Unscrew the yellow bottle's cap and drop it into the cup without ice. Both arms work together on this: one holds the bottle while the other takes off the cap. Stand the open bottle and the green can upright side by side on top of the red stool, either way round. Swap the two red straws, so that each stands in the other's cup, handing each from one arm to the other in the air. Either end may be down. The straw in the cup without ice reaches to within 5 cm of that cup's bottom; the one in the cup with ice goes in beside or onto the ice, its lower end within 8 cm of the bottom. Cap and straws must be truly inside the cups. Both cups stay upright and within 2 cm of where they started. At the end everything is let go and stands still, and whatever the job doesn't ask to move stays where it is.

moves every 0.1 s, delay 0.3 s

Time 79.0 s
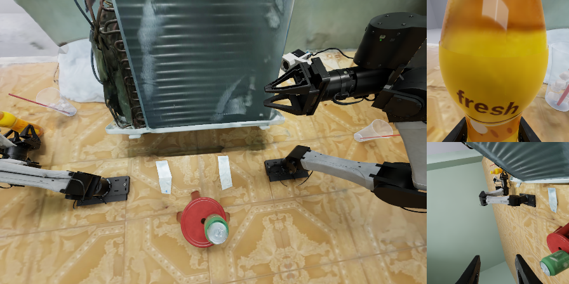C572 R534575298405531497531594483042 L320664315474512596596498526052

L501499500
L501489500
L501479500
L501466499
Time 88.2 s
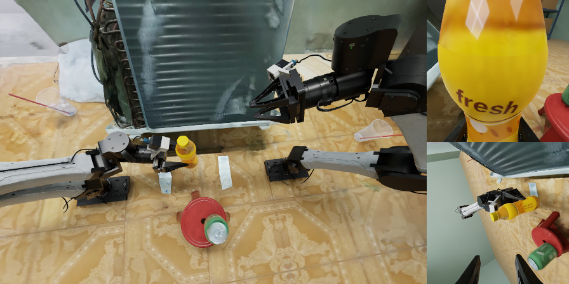C572 R528584293414551490552584483042 L491632278599511498499491400052

R500539492503505470500 L534519509506490505490
R501540491503505469500 L532519510507489504490
R502538490504505470500 L531517510507489503490
R505528495504506477500 L523508510507491500490
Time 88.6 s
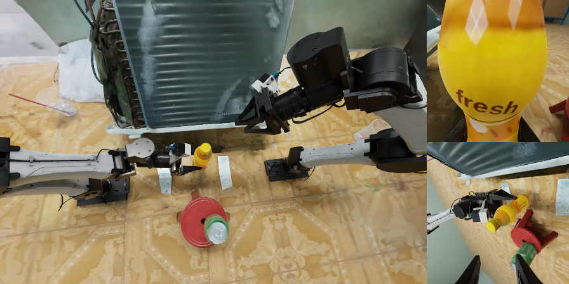C572 R524596288433573489574566485042 L501643277597525503505492400052

R507526495504506479500 L519505509506492499490
R507522496504506480500 L517502509506493498490
R505522494504504480500 L518503507506493498490
R506518497504504484500 L514500506505495497490
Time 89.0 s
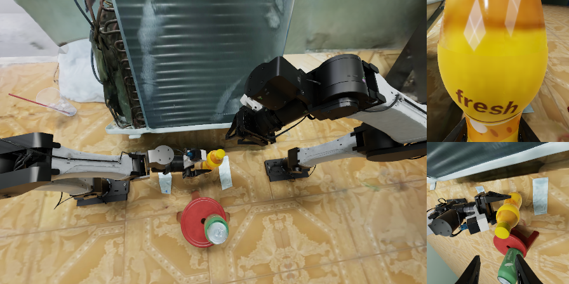C572 R521606284453588491588545486042 L509653277594534509511496401052

R509516498504504485500 L510496506504496496490
R510512498504504487500 L508492506504496495490
R508512497504503488500 L509491506504497495490
R508513498504503488500 L509491505504497495490
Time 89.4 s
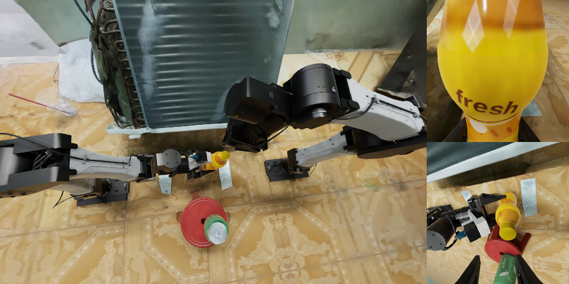C572 R520612281466594494593533486042 L512657277592537513515499401052

R508512499503503488500 L508492504503498496490
R507510499503503489500 L508493503503498496490
R508510499503502489500 L507493503503498496490
R509510498504502489500 L507493503503498496490
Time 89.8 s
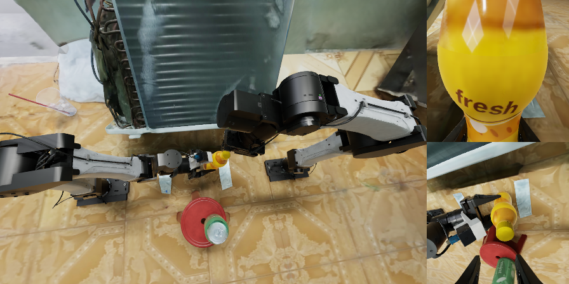C572 R520614279473596496595526485042 L512657278592537515516500401052

R509508500503502491500 L506493504503498496490
R509505502503502493500 L506492504503498496490
R509503503503502494500 L506492504503498496490
R509503503503501494500 L505493503503498496490
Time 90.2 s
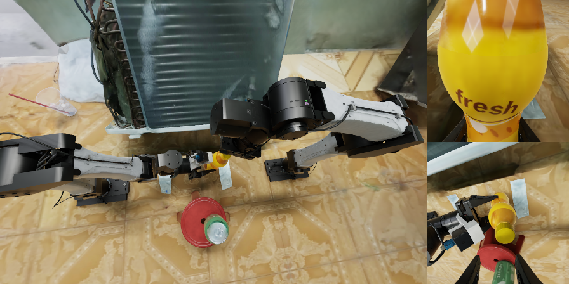C572 R519617278478598498597521485042 L513657278592537515516500401052

R509503503502501494500 L504494502502499497490
R509503502502501494500 L502496501
R508503502502501495500 L501498501
R506502501502501497500
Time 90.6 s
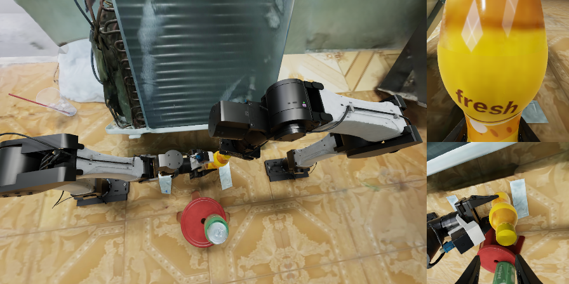C572 R519617278479598498597520484042 L514656279592535517518502402052

R504501501
hold
hold
hold
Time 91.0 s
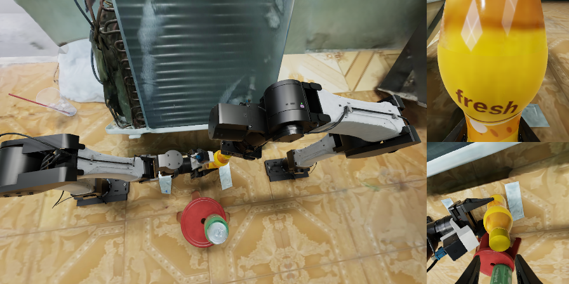C572 R521617278483599500597517484042 L514655279593533518518502402052

hold
R499504501498501501500
R499508502497501502500
R499512503496502502500
R498510502496502504500
R497506501496502505500
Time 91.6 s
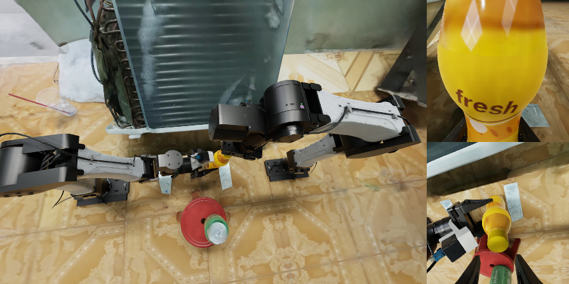C572 R522618279484599501597516484042 L514655279593533518518502402052

R496505499496501506500
R496503499496501505500
R496504499496501504500
R496504499497500504500
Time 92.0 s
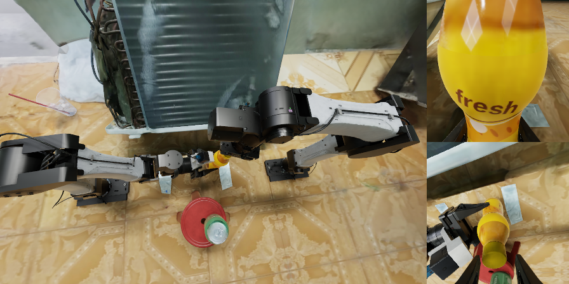C572 R522623280485599500597515482042 L514655279593533518518502402052

R498503499497500503500
R498501499497500503500
R499498499497500504500
R500498499497500503500
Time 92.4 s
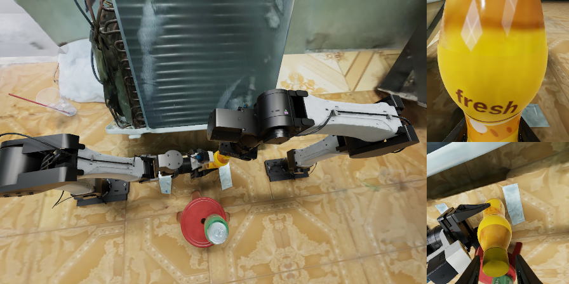C572 R521625280484599499597515481042 L514655279593533518518502402052

R501498499497500503500
R500497499498500503500
R500497499
R500498498
